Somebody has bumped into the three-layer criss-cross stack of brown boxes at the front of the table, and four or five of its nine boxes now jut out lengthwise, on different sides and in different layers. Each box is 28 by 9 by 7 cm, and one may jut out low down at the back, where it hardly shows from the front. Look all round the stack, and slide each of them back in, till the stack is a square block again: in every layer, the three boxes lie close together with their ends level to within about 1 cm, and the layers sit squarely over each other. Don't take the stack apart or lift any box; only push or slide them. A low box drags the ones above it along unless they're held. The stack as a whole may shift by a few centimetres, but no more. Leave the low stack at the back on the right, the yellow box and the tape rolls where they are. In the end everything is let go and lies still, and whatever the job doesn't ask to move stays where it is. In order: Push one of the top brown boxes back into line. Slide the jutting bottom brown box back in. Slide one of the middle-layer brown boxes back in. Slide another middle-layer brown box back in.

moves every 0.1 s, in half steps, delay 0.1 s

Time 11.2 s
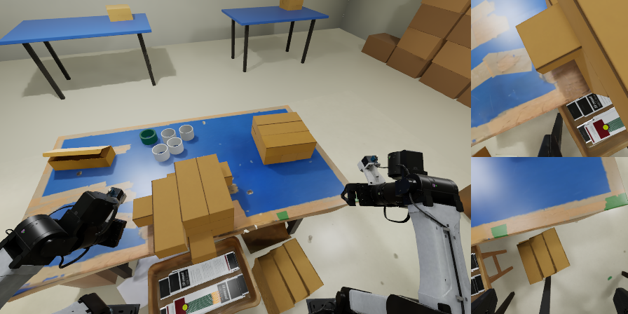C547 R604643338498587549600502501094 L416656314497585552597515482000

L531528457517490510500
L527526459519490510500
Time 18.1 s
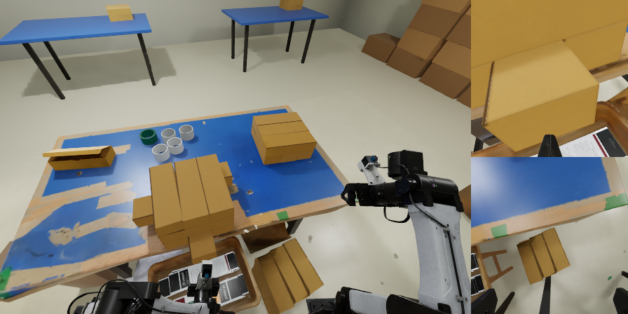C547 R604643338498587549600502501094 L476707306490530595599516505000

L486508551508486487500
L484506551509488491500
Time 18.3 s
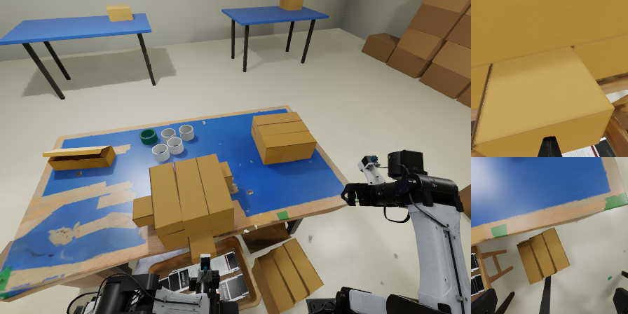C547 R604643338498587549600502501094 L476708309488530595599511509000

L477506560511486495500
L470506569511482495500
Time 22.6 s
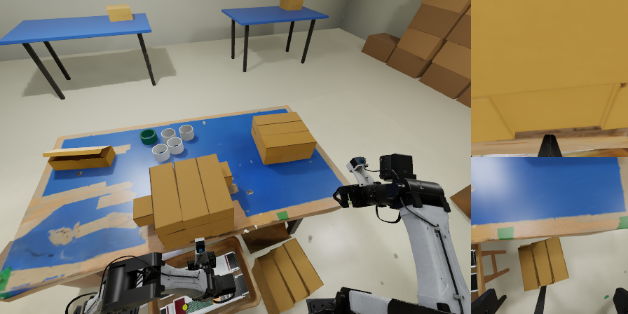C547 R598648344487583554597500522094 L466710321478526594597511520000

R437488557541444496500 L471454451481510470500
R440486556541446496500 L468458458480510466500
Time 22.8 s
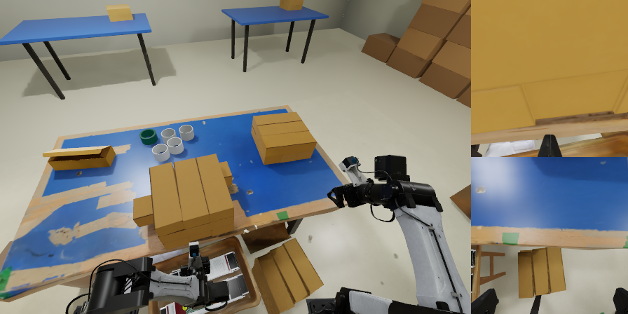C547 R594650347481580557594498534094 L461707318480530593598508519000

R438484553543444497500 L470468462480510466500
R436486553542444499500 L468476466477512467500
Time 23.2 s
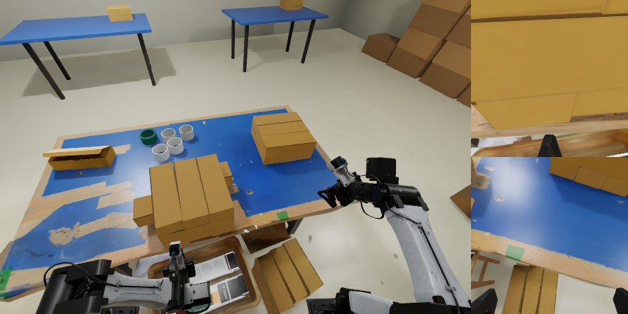C547 R587652354467571563583490554094 L450703314485540590599499517000

R432492551542444499500 L472480479478514465500
R432496549540444498500 L470484485479514468500
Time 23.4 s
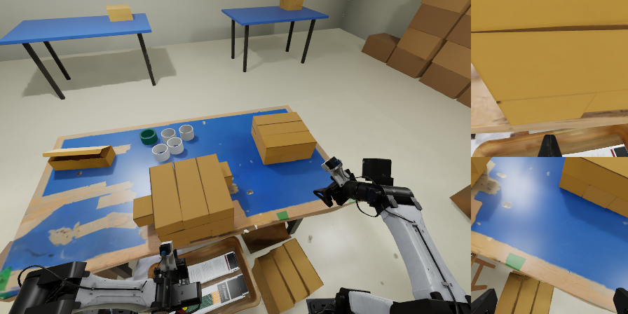C547 R583653357460566564576485563094 L446701312490545588599493515000

R430496547542444499500 L467484490479512468500
R429498542542444499500 L472484497479512468500
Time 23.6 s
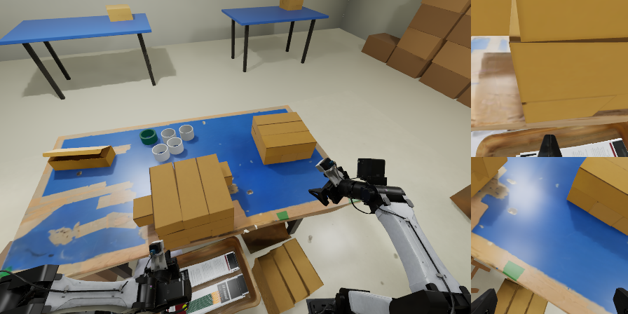C547 R579655361453562563568480570094 L440700312493550586598488515000

R429498540542446499500 L476486501479514468500
R429498538544446499500 L477488508481516468500
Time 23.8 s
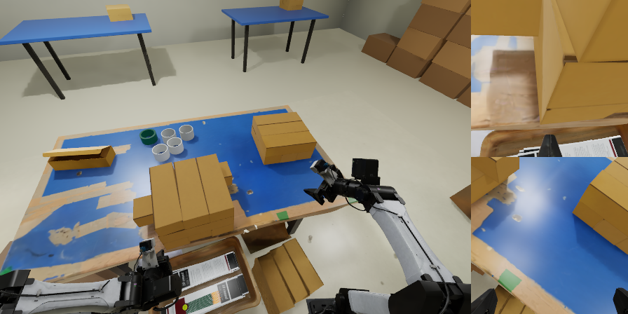C547 R574656363446557561559474576094 L434700312495554584597483517000

R430500536544446499500 L479490510481518468500
R430502533544446499500 L486488517484520466500
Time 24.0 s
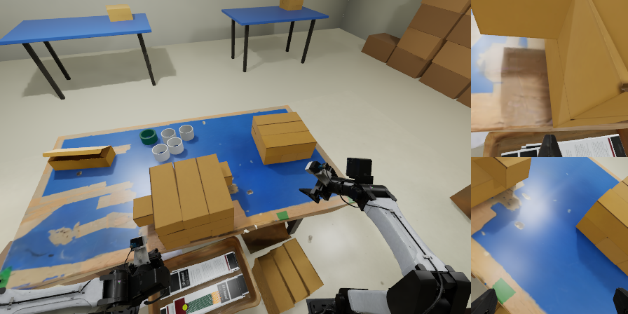C547 R570658366439553559550467580094 L428700314497559581596478519000

R430502529544446501500 L494486519488522466500
R431504527544446501500 L502484522492524467500
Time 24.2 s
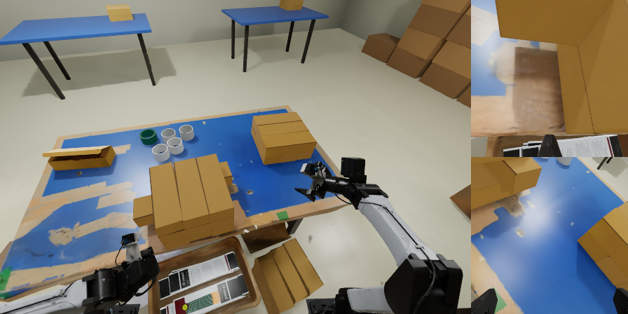C547 R566660369433549556540460582094 L422700316500562578593472523000

R429504522544446501500 L510482523493528469500
R427506520546448503500 L515476526498528468500
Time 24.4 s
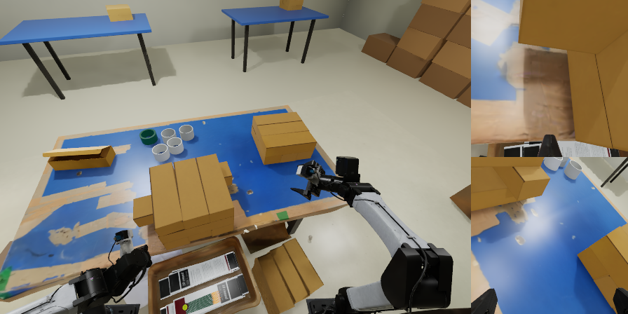C547 R560662372425543551528452583094 L417701318503566575591467525000

R428506518546448503500 L519470526504530468500
R428506516548448503500 L523468527508530467500
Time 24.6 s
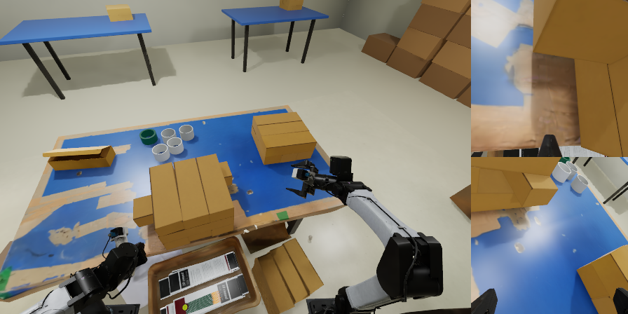C547 R557664374421540547521446581094 L415701319506568573589464526000

R430510514546448505500 L523462531512530467500
R430506514548450505500 L520456534516530468500
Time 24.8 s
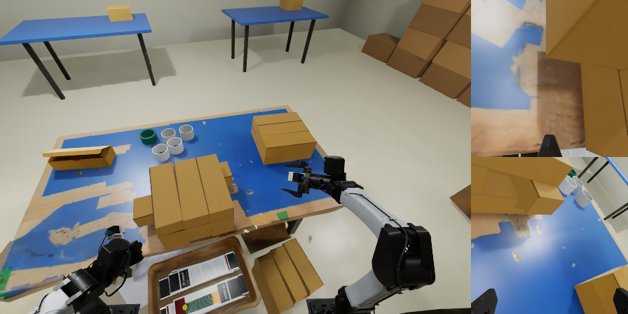C547 R552668375416537541512440579094 L412702320510569571587460527000

R428500514549450507500 L520452536520532468500
R428494514553450508500 L518448536522532468500
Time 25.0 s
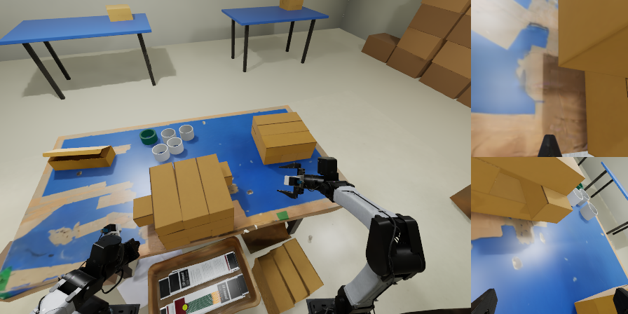C547 R548671376412533534504433575094 L409703321514570570585455528000

R426496512553452508500 L518446538526532469500
R427500508551452510500 L516444540528534469500
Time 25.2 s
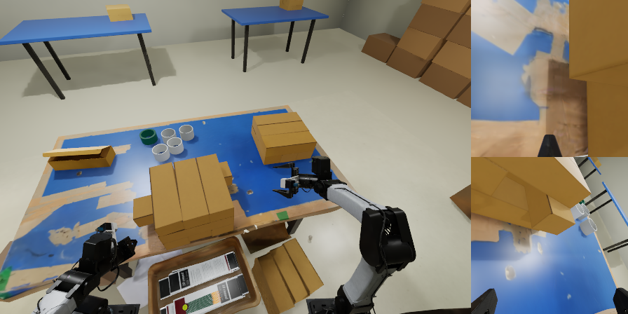C547 R541673378408528526496424565094 L406703323520569569581448529000

R427504506551452510500 L511440544530534469500
R425508504551454512500 L507434547534534470500
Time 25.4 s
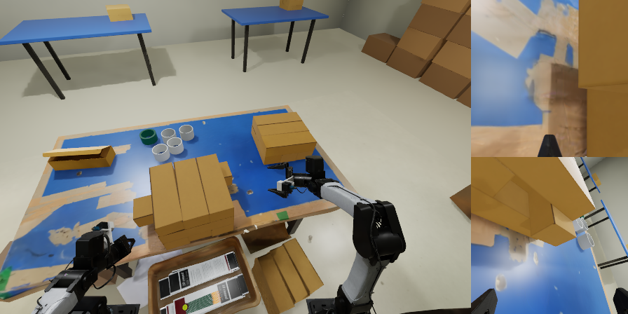C547 R537675379406525521491419558094 L404703323524569568577444529000

R425512502551454514500 L504428553538534470500
R422514497549456513466 L499416562546536469500
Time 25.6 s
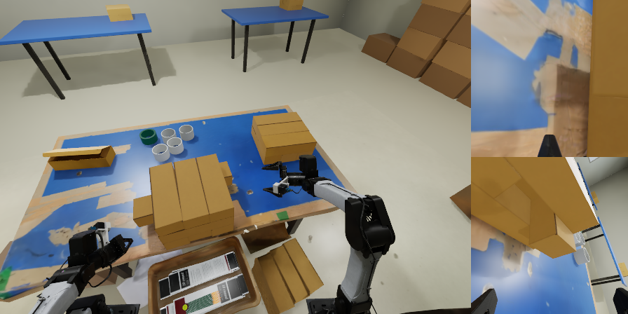C547 R532677380403522514488413549094 L401705324530568567572438530000

R420514495549456513466 L494408570550536469500
R418514493549458515481 L492406576554538470500
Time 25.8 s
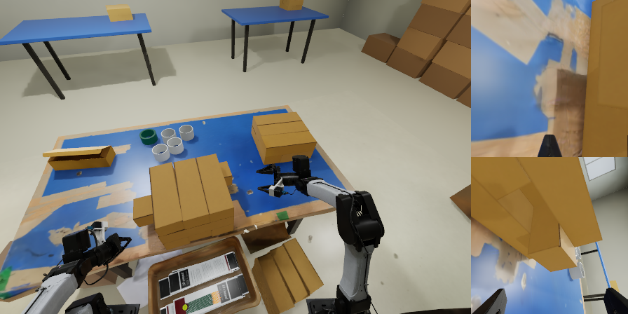C547 R525680381402519506485409538062 L399705326538564567565430529000

R415516489549458515500 L492408576555538472500
R415518485544462517500 L494410576555538472500
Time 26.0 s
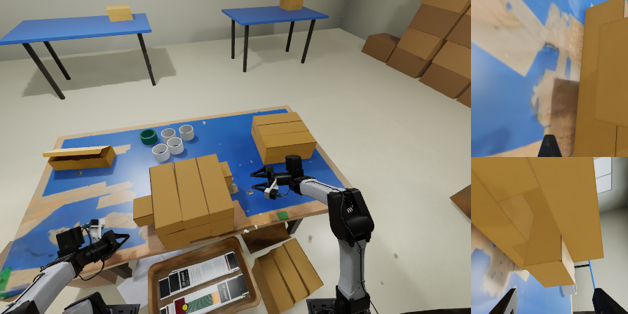C547 R519682381401515499485405526061 L397704330547557567558423526000

R413518482541464515500 L496414574555538472500
R414514478535468514500 L506420571553538472500
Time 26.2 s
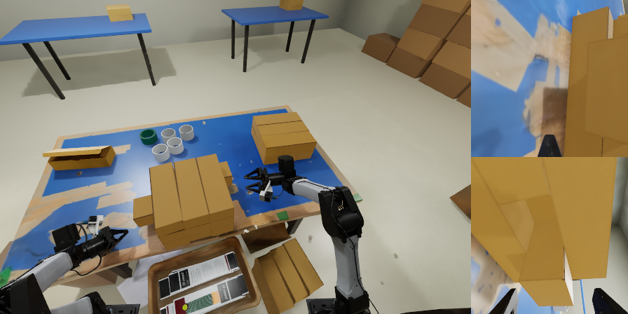C547 R510685379401513490486402514061 L395702335557547568549415518000

R414508478531472513500 L515426568549538471500
R420504477521480510500 L536430560545540473500
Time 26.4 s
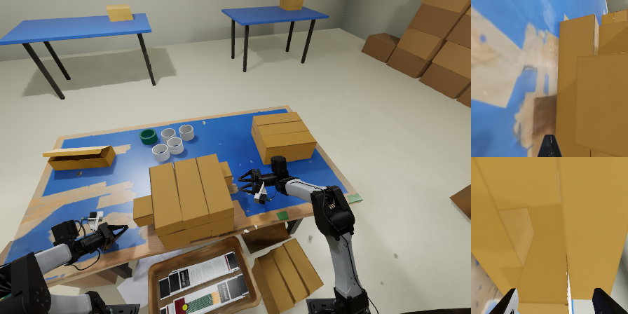C547 R505686378402512486487401508061 L395702338562541567543411514000

R426500478515488508500 L550432558539540472500
R441498483508492505500 L565434547533540475500
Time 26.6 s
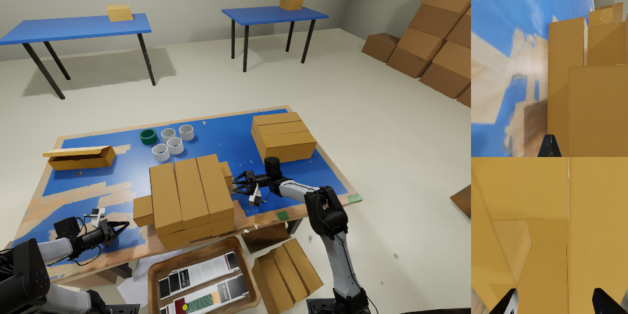C547 R499687376402510482489401503061 L396701342569534564537408509000

R453496491 L572436538528538479500
R472498501 L571438534526534483500
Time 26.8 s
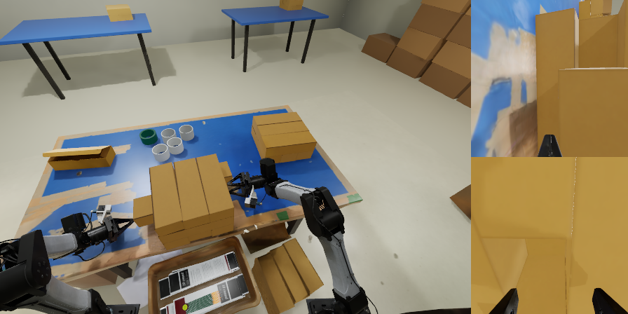C547 R495686374402510481490401500061 L401700344575529559532405506000

R485502504 L569440532524532485500
R491504507 L569444532520530484500
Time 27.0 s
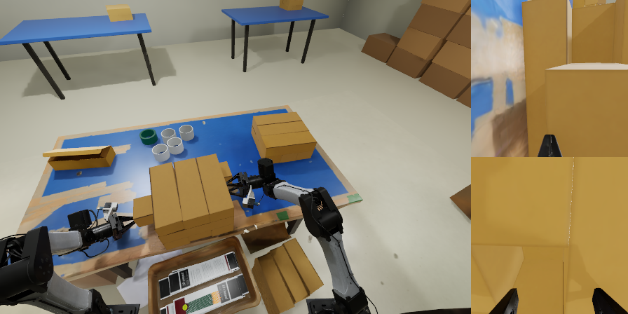C547 R494685374402510481490400500061 L405700345578527556529404506000

R493504505 L575446530518532484500
R493504505 L582446527518532486500
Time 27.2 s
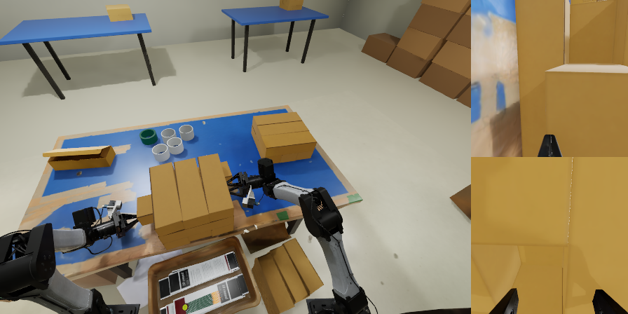C547 R494685374402510481490400500061 L410700347582525552525404507000

R493506505 L578446527517530488500
R494506503 L564446521519524490500
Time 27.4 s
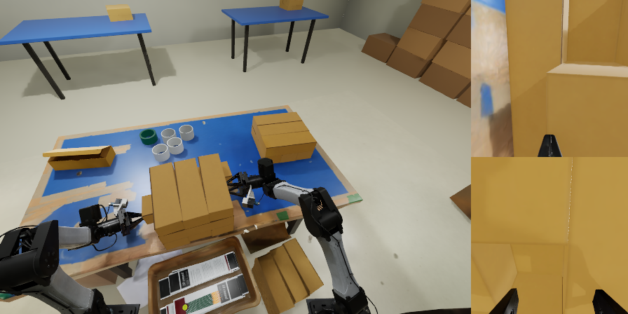C547 R494685375402509481490400500061 L413699348584524549524403507000

R494504501 L554448520519522492500
R496504498 L552452520521520492500
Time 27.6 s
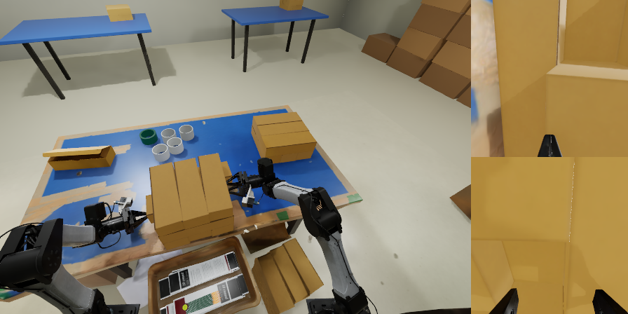C547 R494686375402509481490400500061 L416699349585523547522403509000

R496502498 L550452520521520494500
R496502498 L546452519523518494500
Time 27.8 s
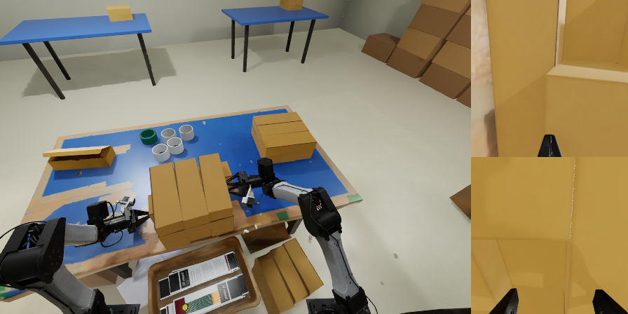C547 R494686375402509481490400501061 L419699350587523545520403510000

R496502498 L540452517523516496500
R496502498 L540454517525516497500
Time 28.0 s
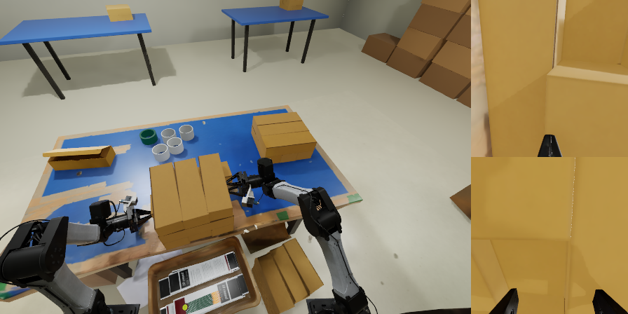C547 R494686375402509481490400501061 L420699350587522544519403511000

R498502498 L540454517525516497500
L542454517525516497500
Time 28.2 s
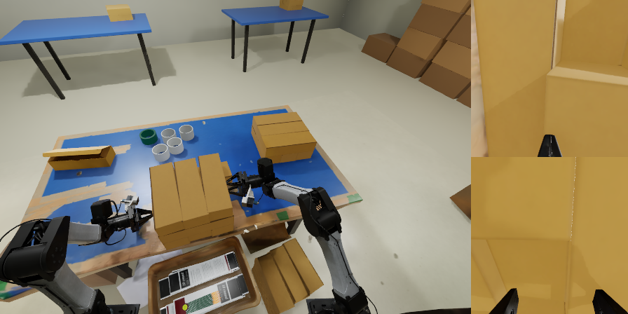C547 R494686375402509481490400501061 L421698351587522544519402511000

L539454514524516499500
L533456514524516499500
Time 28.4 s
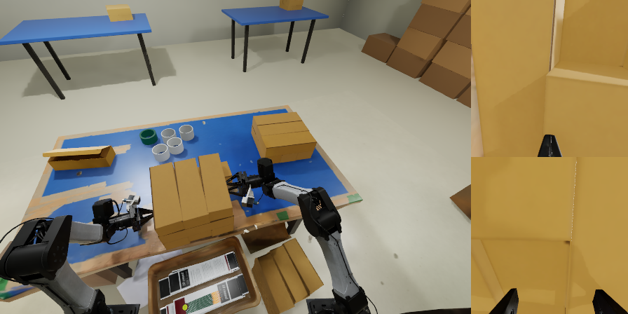C547 R494686375402509481490400501061 L422698351588522543518402512000

L529456511526514499500
L527456511524514499500
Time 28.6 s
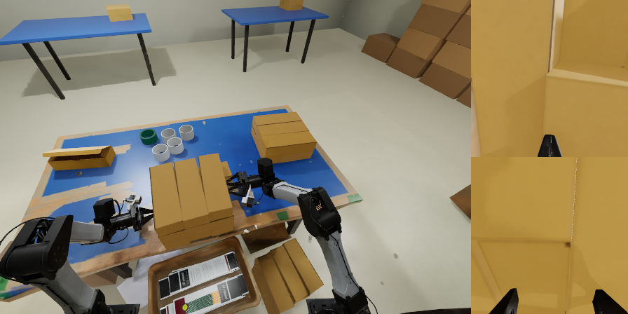C547 R494686375402509481490400501061 L423698351588522543518402512000

L527456511526514499500
L525456509526514499500
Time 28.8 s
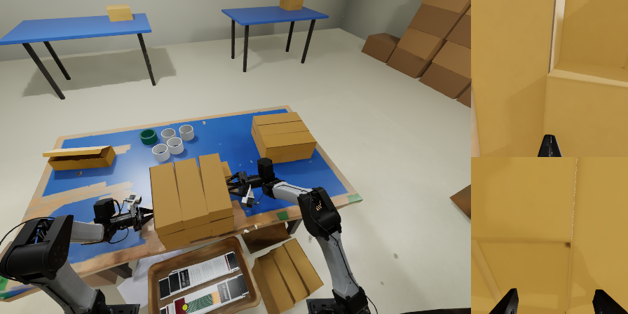C547 R494686375402509481490400501061 L424698351588521542519402511000

L523458509526514499500
L513464508522510498500
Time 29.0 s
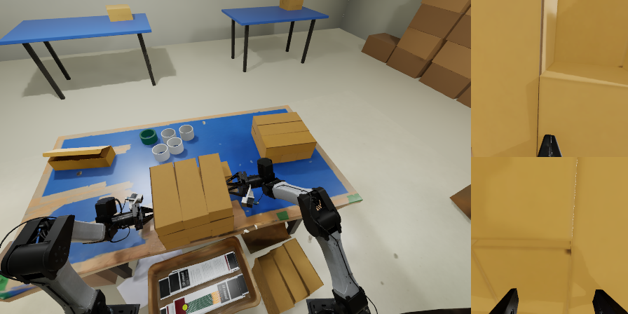C547 R493686375402509481490400501061 L425697352589520541519402508000

L506472503516508498500
L502480500510506499500
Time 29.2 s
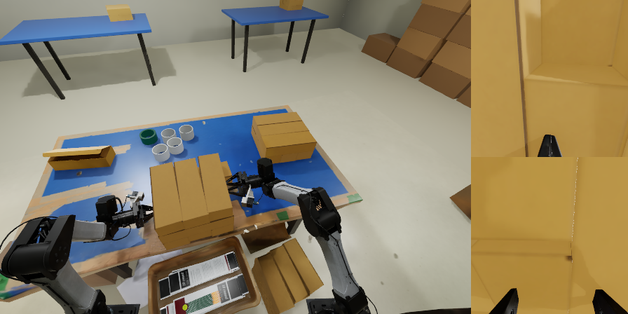C547 R493686375402509481490400501061 L426694353590518540519402502000

L502488498506504499500
L500494498
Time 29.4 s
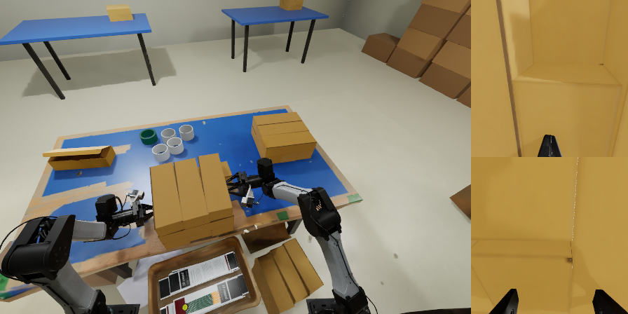C547 R493686375402509481490400501061 L426694353590517539518402501000

L500496498
hold
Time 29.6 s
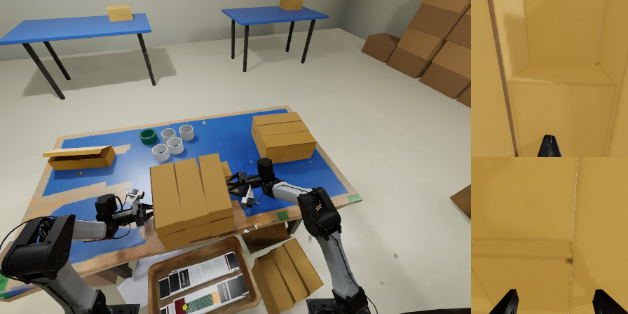C547 R493686375402509481490400501061 L426693353591516539518402500000

hold
hold
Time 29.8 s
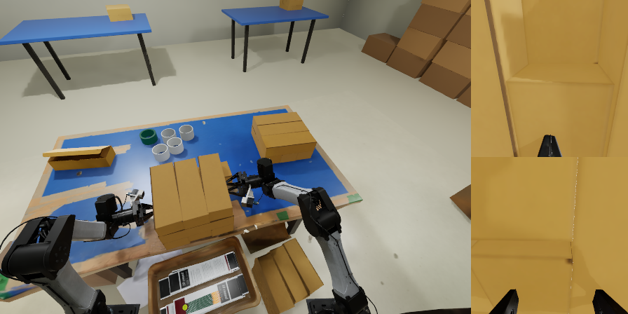C547 R493686375402510481490400501061 L426693352591516539518402499000

L479502494502496504500
L459502487506492505500
R522498504 L446496500504492500500
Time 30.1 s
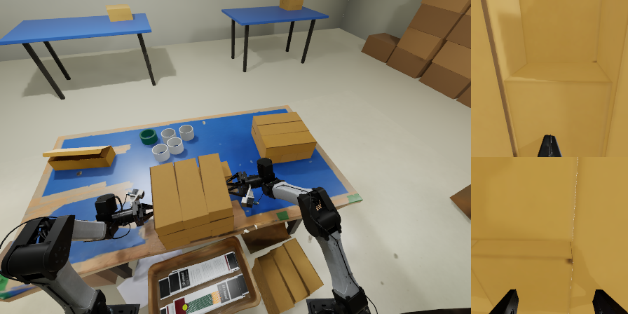C547 R493686375402510481490400501061 L425692352591516539519402496000

R543498511 L438498517500490496500
R561502529498500502500 L447496540491494489540
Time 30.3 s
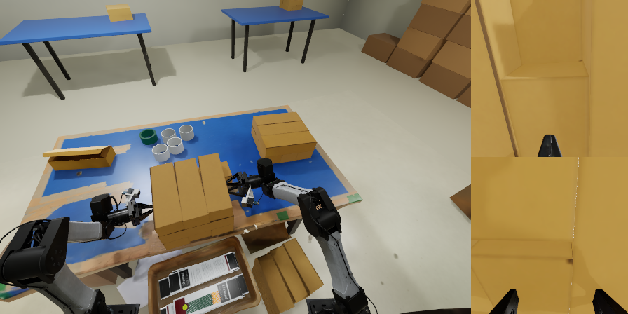C547 R494687375402510480490401501061 L420690353590514542519402493000

R577504549498502504500 L455492561488496483540
R582506574495504506460 L460496572480500480540
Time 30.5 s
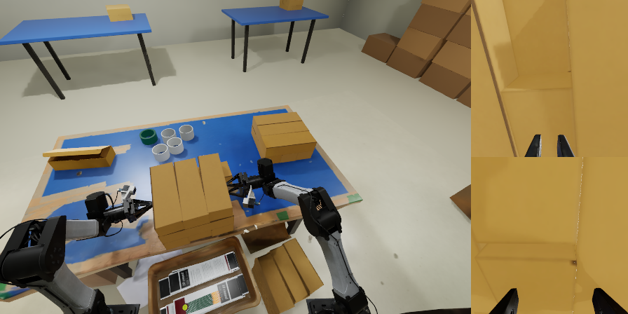C547 R497687376403509479490400502061 L417687358590511542516402491040

R579510583493504507460 L461496576476500477521
R561516583489502507460 L468490575476500479513
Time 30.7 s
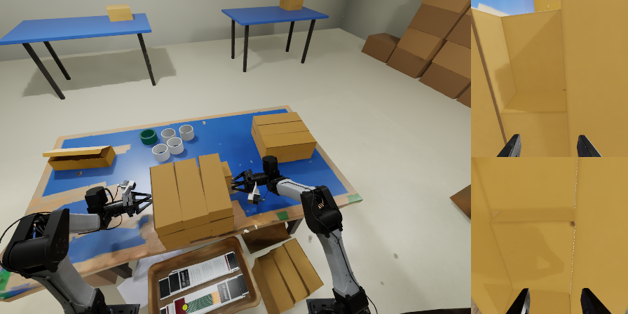C547 R504689385402507482493400503015 L415685365592507540510401494058

R545516581485500504479 L476490574478500481500
R527514581485502504492 L502502555479498486500
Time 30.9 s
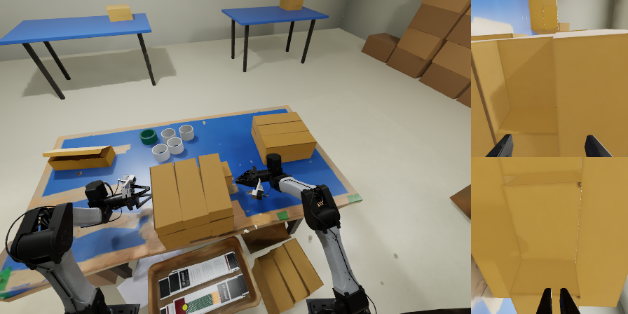C547 R506691390402505482494400504000 L414683370592504538507400495060

R513512580484502502500 L524510539481496490500
R506514571482504502500 L532518524483494492500
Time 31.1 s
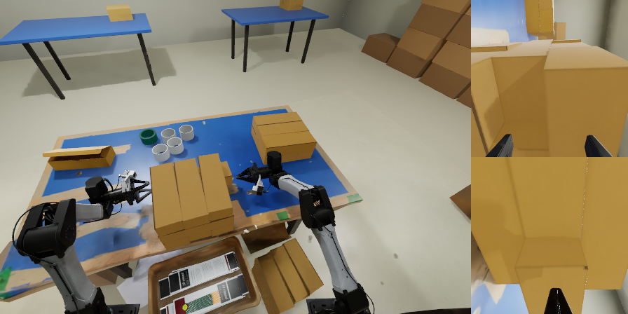C547 R505692396402504481495400506000 L415682372593503537504400497060

R503514567482508502500 L532520524484492496500
R491512545480508500500 L509526525486488496500
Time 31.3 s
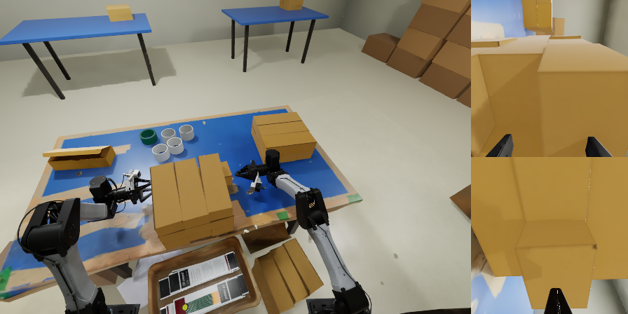C547 R504694401402502481496400508000 L419681373594502535504400497060

R478506532482510500500 L498528522486486498500
R464496512486508498500 L494528521488486499500
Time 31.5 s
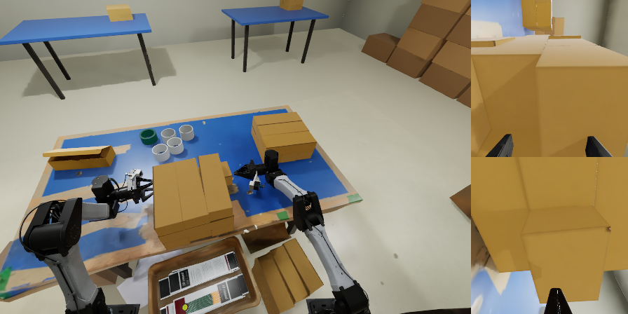C547 R502696403402502482496401512000 L419681373594502535503400497060

R456492499488508499500 L494528519486488498500
R455490491492504499500 L494528519486488498500
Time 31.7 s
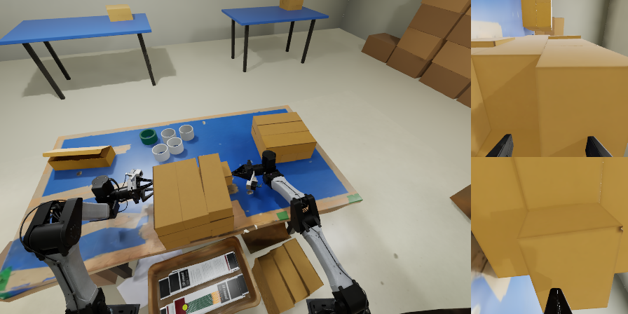C547 R497696401402501481496401514000 L419681373594502535503400497060

R461492490494504499500 L494528519486488498500
R448490482 L494526517488488499500
